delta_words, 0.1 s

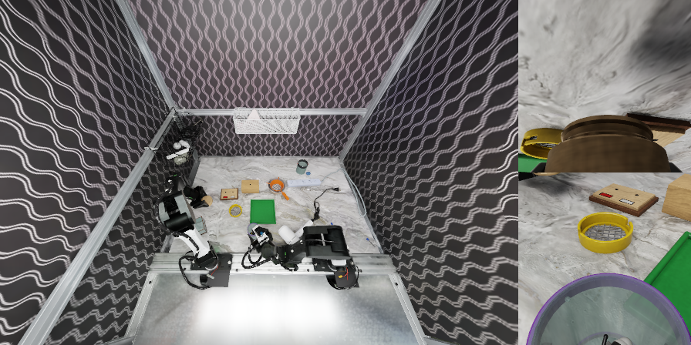R -32 837 263, -61 30 73, 77 0 64, 64. L -320 802 433, 41 90 14, -31 -1 95, 65. Camera 887, -1 78 63, 100 1 0

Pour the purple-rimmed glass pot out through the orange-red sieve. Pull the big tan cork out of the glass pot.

R right 0 close 11 L left 32 down 18 away 19 tipnear 1 ccw 5 tipleft 1 close 10
